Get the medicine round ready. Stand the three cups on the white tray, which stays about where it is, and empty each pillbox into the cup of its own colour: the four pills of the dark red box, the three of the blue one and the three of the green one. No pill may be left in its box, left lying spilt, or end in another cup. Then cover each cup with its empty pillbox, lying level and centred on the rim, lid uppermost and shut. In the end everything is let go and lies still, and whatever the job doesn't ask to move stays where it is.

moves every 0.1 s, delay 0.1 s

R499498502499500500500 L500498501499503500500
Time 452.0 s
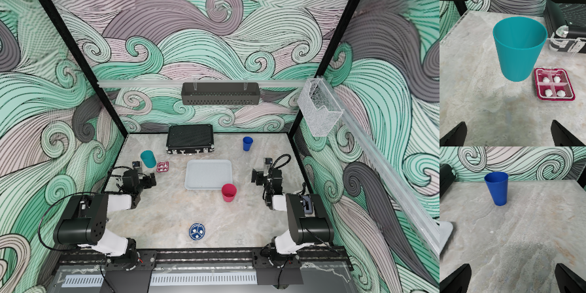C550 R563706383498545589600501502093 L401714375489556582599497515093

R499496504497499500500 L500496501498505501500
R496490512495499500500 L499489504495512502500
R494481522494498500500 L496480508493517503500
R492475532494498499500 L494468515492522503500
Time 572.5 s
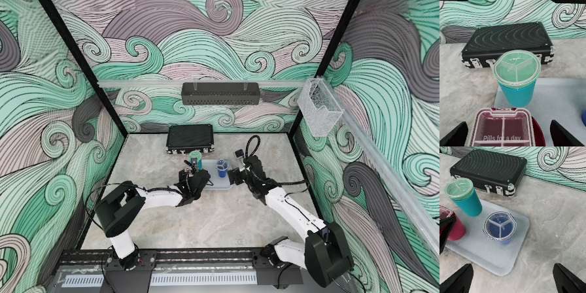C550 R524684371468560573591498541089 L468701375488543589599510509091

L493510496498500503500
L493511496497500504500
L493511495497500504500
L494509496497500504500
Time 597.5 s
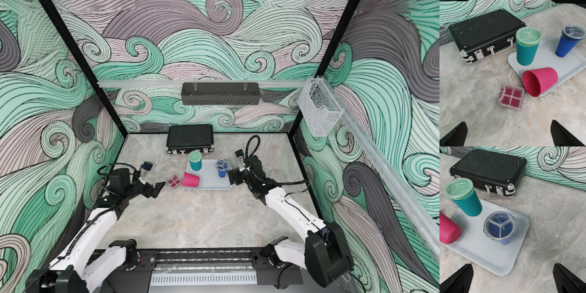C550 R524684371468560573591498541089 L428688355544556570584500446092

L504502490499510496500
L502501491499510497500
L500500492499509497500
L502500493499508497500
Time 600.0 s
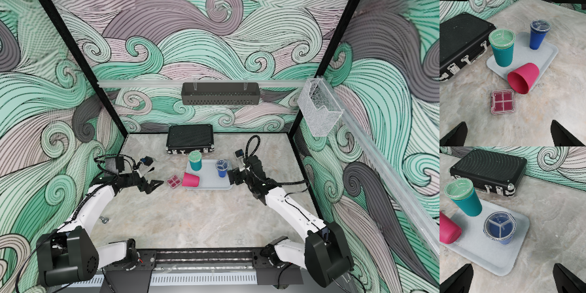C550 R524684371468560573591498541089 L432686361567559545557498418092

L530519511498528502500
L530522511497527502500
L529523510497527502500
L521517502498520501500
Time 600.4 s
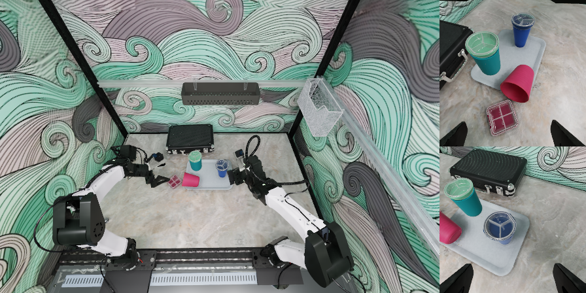C550 R524684371468560573591498541089 L440692370575562525533499406092

L518518498497518501500
L517518494496517501500
L517519498495517501500
L514517493495513500500
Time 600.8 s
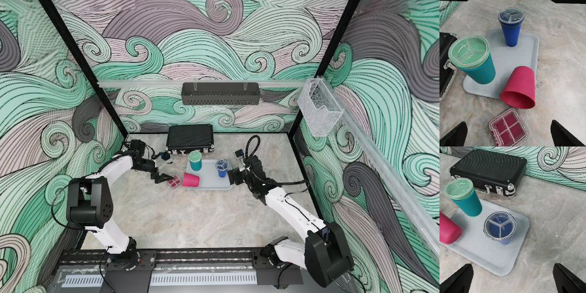C550 R524684371468560573591498541089 L444696374576563514517502401092

L511515489494511500500
L510513488494511500500
L511513491494511500500
L511515490493510499500
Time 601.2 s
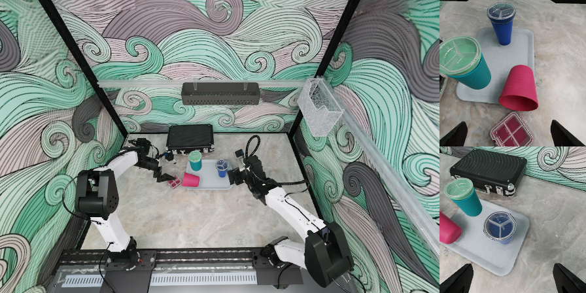C550 R524684371468560573591498541089 L446698376576564507507502400092

L510515488493509499500
L508512488493507499500
L508511488493507500500
L508511488493508500500
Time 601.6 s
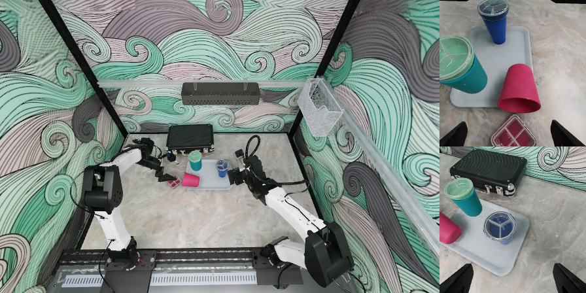C550 R524684371468560573591498541089 L448701376576565502500502400092

L508511488493506500500
L506510487492504500500
L504509486492503500500
L504508487492502499500
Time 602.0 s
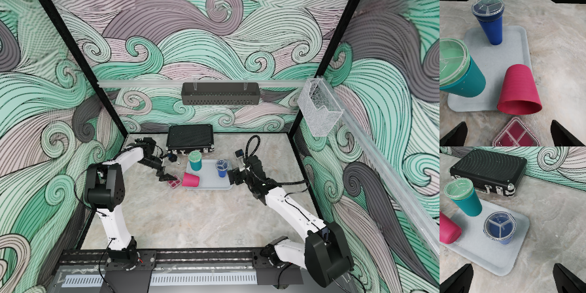C550 R524684371468560573591498541089 L449702376576565499496502400092

L504508488492502499500
L504507488492501499500
L504506489493501499500
L503502492496501499500
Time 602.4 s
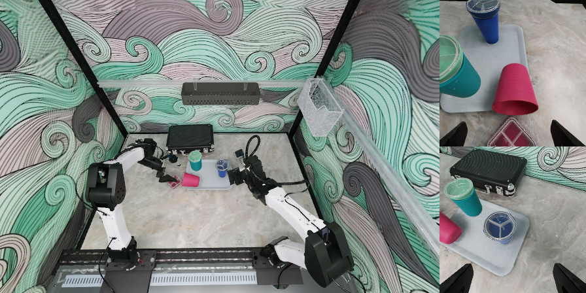C550 R524684371468560573591498541089 L449703374576565495495498400092

L502501495
L501502497
L500502498
L500502499
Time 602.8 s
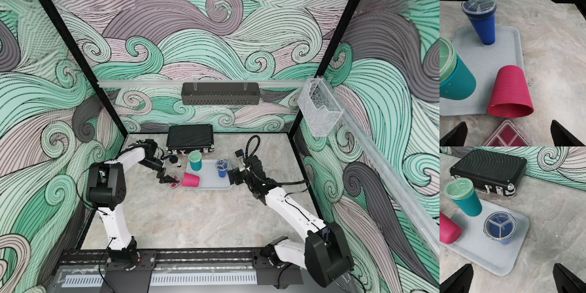C550 R524684371468560573591498541089 L450703373576564493495496400092

L500502499
L500502499
L500502499
L500502499
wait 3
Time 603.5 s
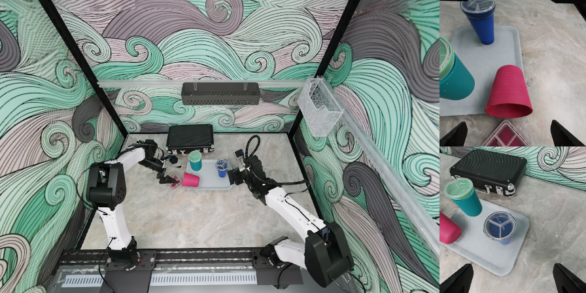C550 R524684371468560573591498541089 L450704373576564493494496400092

hold
L501503501
L502505500
L505512500
L508516500
L511520501
L512520503501498501500
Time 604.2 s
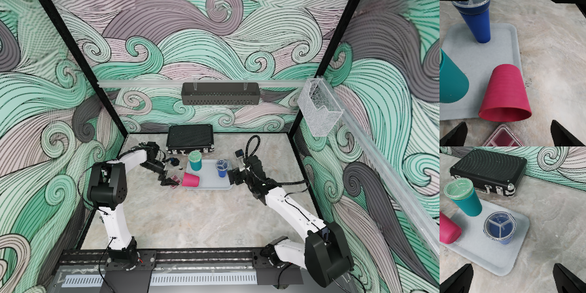C550 R524684371468560573591498541089 L452709371576564491493495400092

L512518505
L512515507501497501500
L508510508501497501500
L506510507501497501500
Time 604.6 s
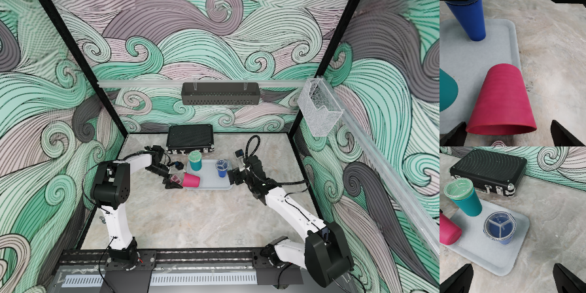C550 R524684371468560573591498541089 L457714370576564491492495400092

L505509506501497501500
L505509505
L504507505
L504506506
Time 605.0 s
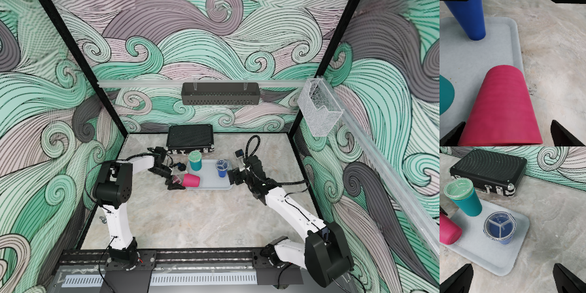C550 R524684371468560573591498541089 L459716370577564492493496400092

L504506506
L504507505
L504507505
L502506505
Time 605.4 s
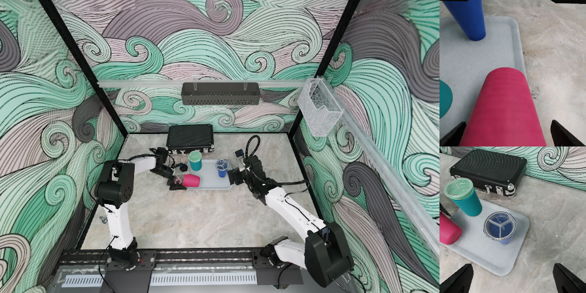C550 R524684371468560573591498541089 L460718371577564492493496400092

L501503505
L499502505
L499501504
L498501504
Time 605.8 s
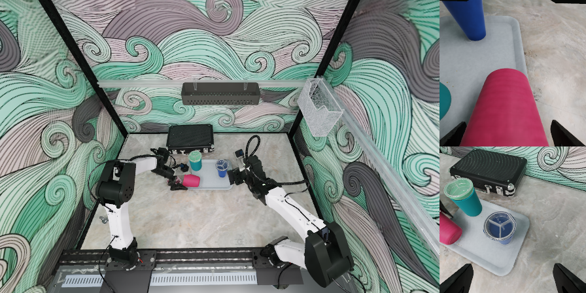C550 R524684371468560573591498541089 L461719371577564492493496400092

L498502503
L498502503
L498502503
L498501502
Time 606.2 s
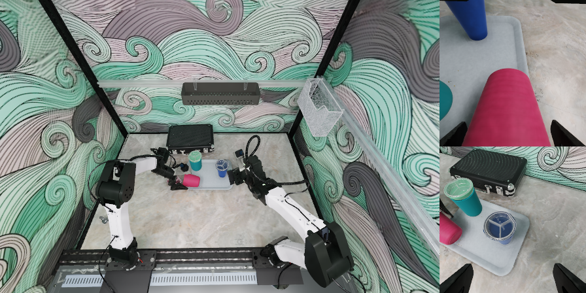C550 R524684371468560573591498541089 L461719372577564493494496400092

L499501501
hold
hold
hold
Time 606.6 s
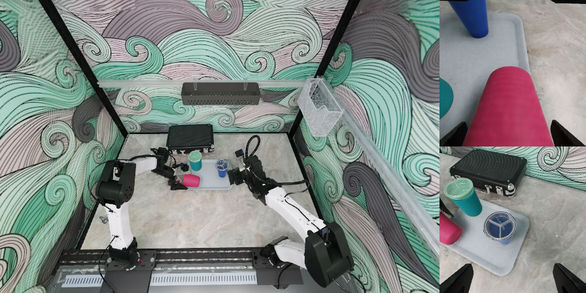C550 R524684371468560573591498541089 L460719372576565494495496400092

hold
L500499500500501500474
L500499500500501500474
L500499500500501500486
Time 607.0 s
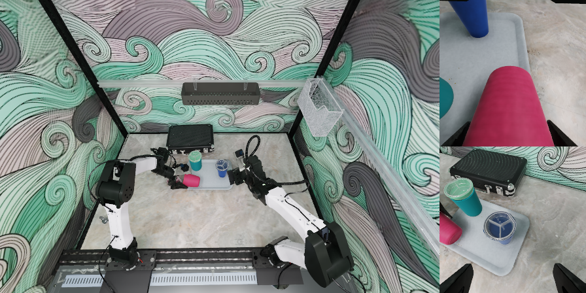C550 R524684371468560573591498541089 L460719372576565494495496400074

L500499500500500500493
L500499500500500500493
L500499500500500500493
L500497500501501501490
L499494500
L499487500502503504490
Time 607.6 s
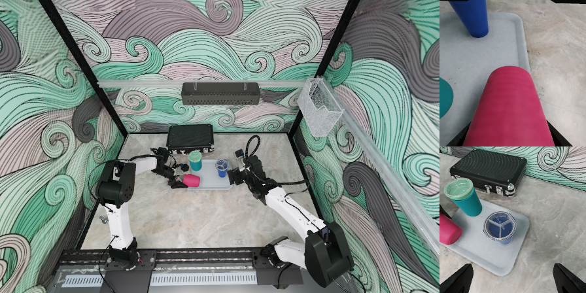C550 R524684371468560573591498541089 L460719372576565493495495400074

L498481500504505505504
L496474497506507508500
L494470492508508509490
L489467483510509511490
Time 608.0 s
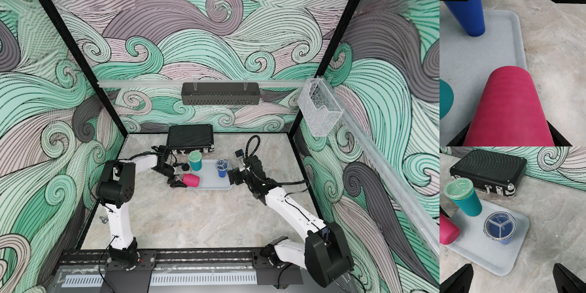C550 R524684371468560573591498541089 L459716371570570490490495401074

L487465479512511513490
L485467476513512514504
L484473473513513516500
L484479472512513517490
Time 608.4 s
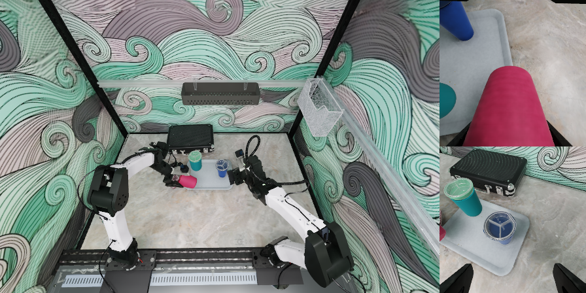C550 R524684371468560573591498541089 L456706366560580492480505402074

L484484471511514518490
L486487475511514518504
L487489478511513519500
L490491483511513519490
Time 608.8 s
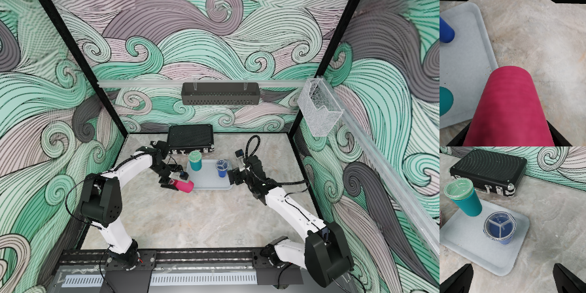C550 R524684371468560573591498541089 L454701359544589493465510407074

L491493486511513519490
L494494493512512518490
L496494499513512518504
L500493506514512518500
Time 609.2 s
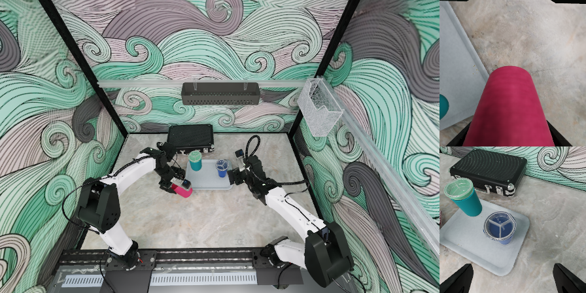C550 R524684371468560573591498541089 L454701355527596495450510414074

L503492512515512517490
L507493520516512517490
L508498524514512518504
L510503527513512519500
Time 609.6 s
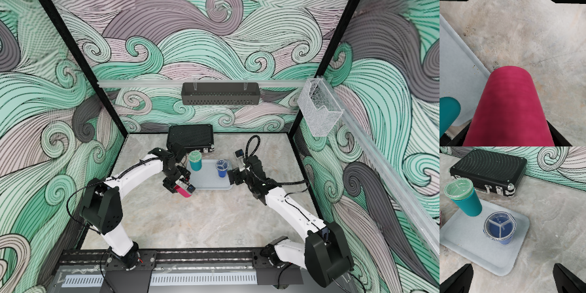C550 R524684371468560573591498541089 L458700358511599505437511423074

L511503529513511519490
L511502530514511518490
L511502531514512518490
L505499523511508513504
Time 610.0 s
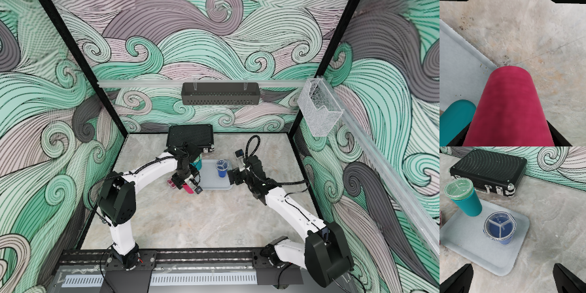C550 R524684371468560573591498541089 L464703365494599515426506433074

L505499523511508513500
L505498522510507512490
L507498523510508511490
L506501519509507510490
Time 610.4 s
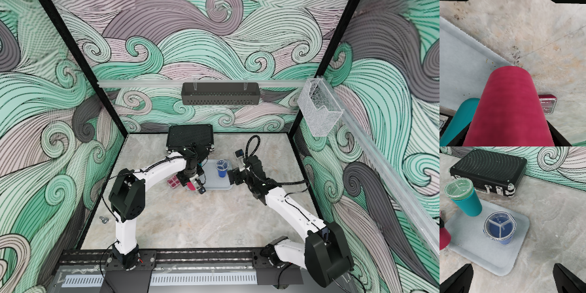C550 R524684371468560573591498541089 L468704371485596522420502440074

L504501515508506509504
L504499516508505507500
L505497517508505506490
L505497516508504505490
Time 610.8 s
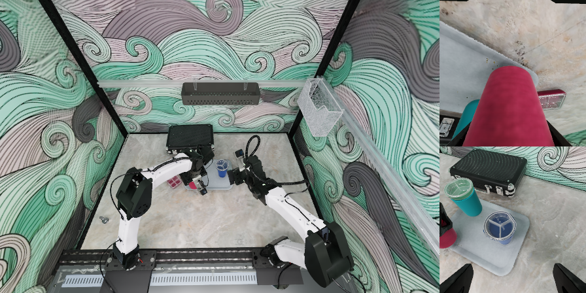C550 R524684371468560573591498541089 L469706373479594526417497445074

L505498515507503504504
L505499514507503504500
L505498512506502503490
L503496511506502502490
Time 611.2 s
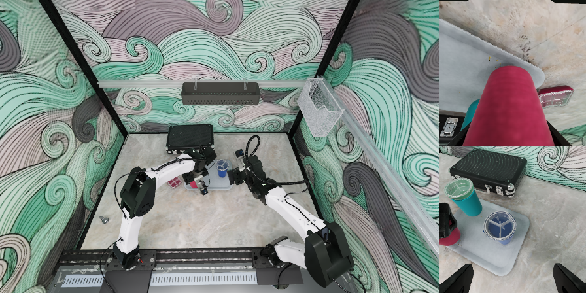C550 R524684371468560573591498541089 L470707374476592530415495447074

L503495509505501500490
L502494509505501500504
L502494508504500500500
L501495507504500500490
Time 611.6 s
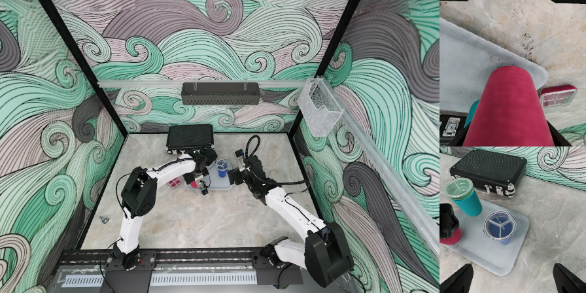C550 R524684371468560573591498541089 L470707375476592531415495448074

L501495506503500500490
L501497504
L501497503502500500504
L501498502
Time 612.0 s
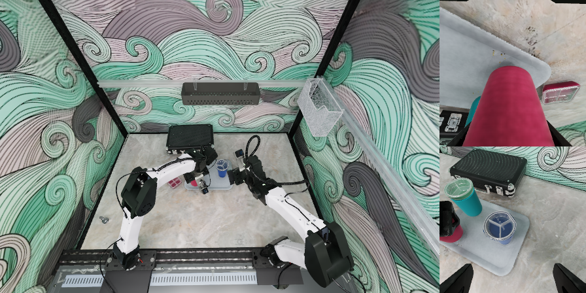C550 R524684371468560573591498541089 L470706377475591533415496448074

L501499501500500500490
L500500500
hold
L499502498499500500504
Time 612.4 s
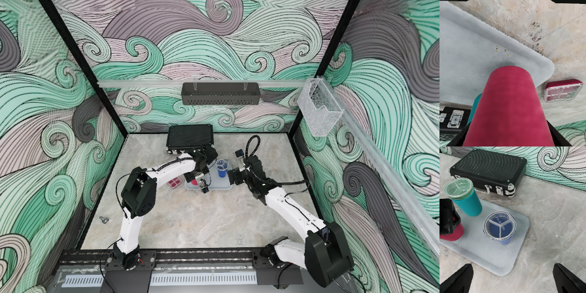C550 R524684371468560573591498541089 L471706377476591535415497448074

L499502498
L499504498499500500490
L499507498
L499510497
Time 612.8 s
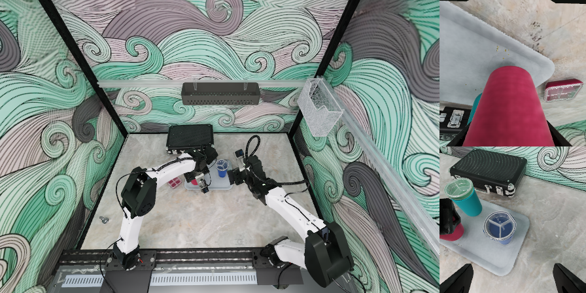C550 R524684371468560573591498541089 L471706377476591535415497448074

L499513497499500500504
L498515497
L499515497499500500490
L499516498
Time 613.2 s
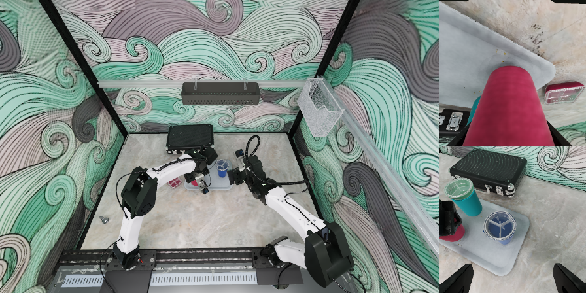C550 R524684371468560573591498541089 L471708377476591535415498448074

L499515498
L499513498499500501504
L499511498
L499509497499500500490
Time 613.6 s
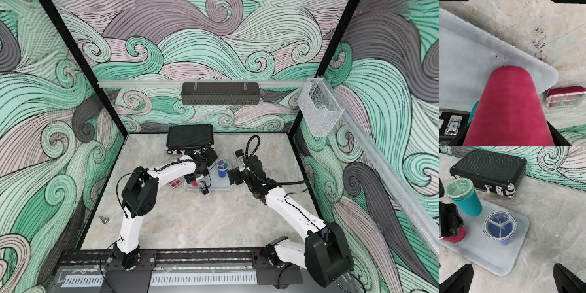C550 R524684371468560573591498541089 L471709377476591535415498448074

L499509497
L498509497
L498509497498500501504
L498509497
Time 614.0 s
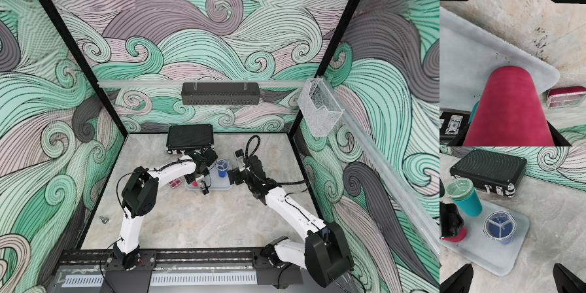C550 R524684371468560573591498541089 L471709377476591535415498448074

L498509497498500501490
L498509497
L498509497
L498509497498500500504
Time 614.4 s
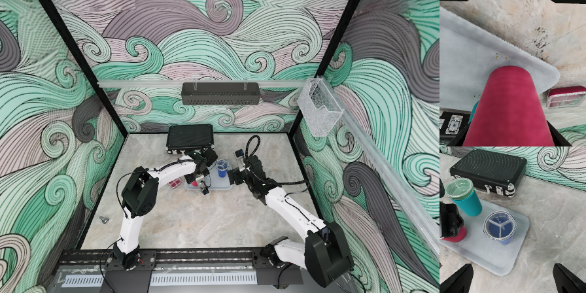C550 R524684371468560573591498541089 L471709378476590536415498448074

L498509496
L499509496498500500490
L499508496
L498508496
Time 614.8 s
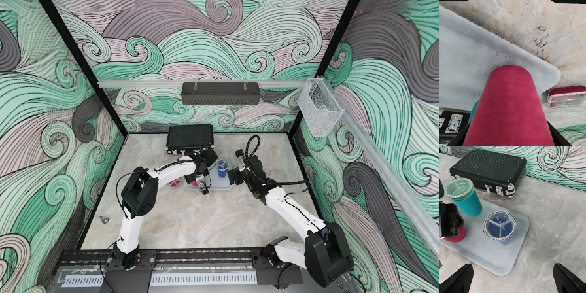C550 R524684371468560573591498541089 L471709378476590536415498448074

L498508496497500501504
L499506496
L499504497497500501490
L498500498497500501490
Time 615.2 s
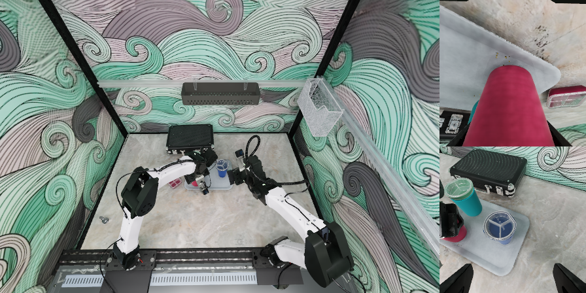C550 R524684371468560573591498541089 L471709378476590536415498448074

L498496499497499501504
L497495500497500501500
L496494501497500501490
L496496501
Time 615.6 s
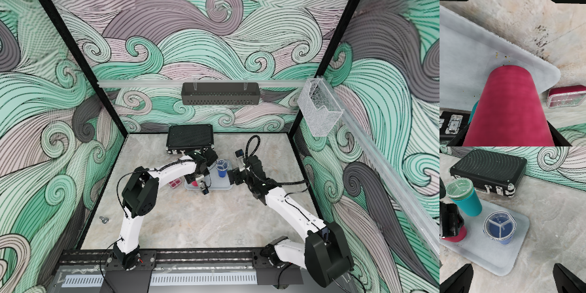C550 R524684371468560573591498541089 L471709378476590536415498448074

L495499502497500500504
L495501502
L495503502498500500490
L496504501
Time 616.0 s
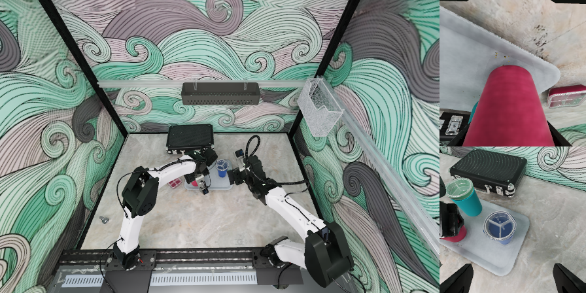C550 R524684371468560573591498541089 L471710378476591535414497449074

L496505501498499500504
L496505501
L496505501498499500490
L496505501
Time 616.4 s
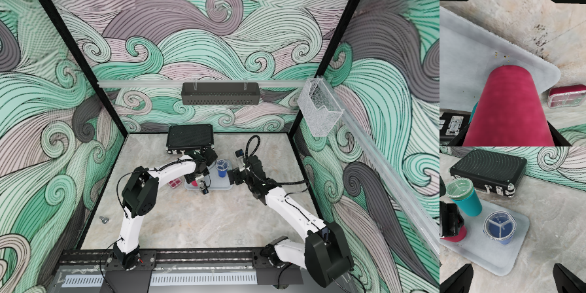C550 R524684371468560573591498541089 L471710378476590535414497449074

L496505501498499500504
L496505500
L496505500498499500490
L497504499
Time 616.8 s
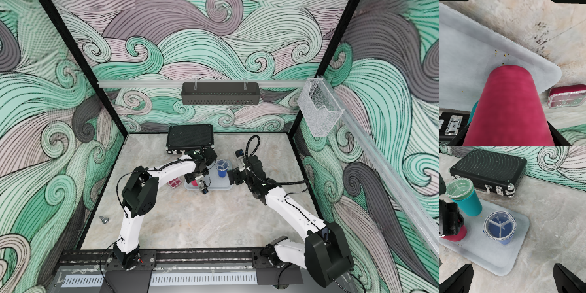C550 R524684371468560573591498541089 L470710379476590535414498449074

L497504499
L497504499498500501504
L497504499
L497504499498500501490
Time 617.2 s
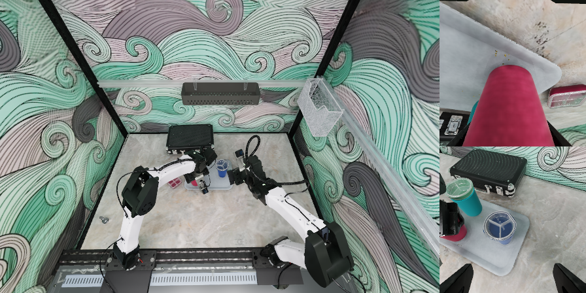C550 R524684371468560573591498541089 L470710379476591535414498449074

L497504499
L497504499498499501504
L497504499
L497504499498499501490
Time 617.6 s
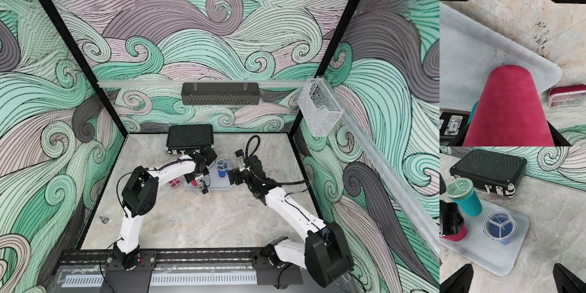C550 R524684371468560573591498541089 L470710379476591535414498449074

L497504499
L497504499499499501520
L497504499499499501520
L497503499499500501514
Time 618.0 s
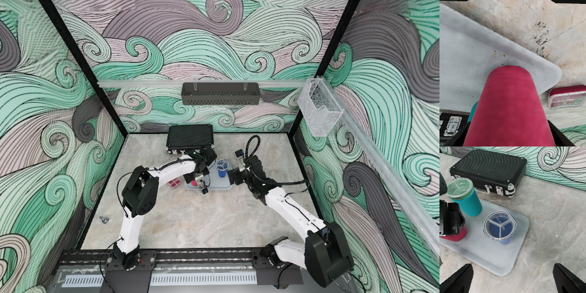C550 R524684371468560573591498541089 L469712379475591533415495448092

L502494499
L505488500502501498500
L505488500502501498500
L505486499502501498500
L505485500502501498500
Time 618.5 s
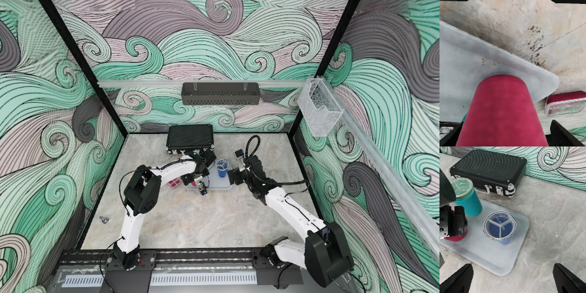C550 R524684371468560573591498541089 L468714378474591531415493448092

L505481499503500498500
L507477499503500498500
L509472498503500498500
L510469498503500497500
